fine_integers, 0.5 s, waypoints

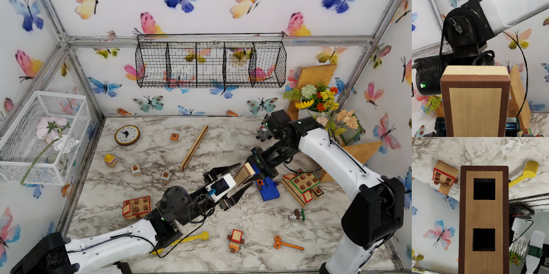R 273 -56 220, -21 74 -65, -79 -51 -33, 31. L 212 -35 328, 47 -86 21, -79 -52 -33, 54. Camera -120 62 867, 65 0 -76, -1 -100 0
27253,-5597,21991,-21700,9791,7114,3111,21206,-3450,32762,12840,-10896,19545,5381

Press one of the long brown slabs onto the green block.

27260,-5601,21991,-21706,9799,7118,1586,21282,-3553,33321,12755,-10892,19577,5388
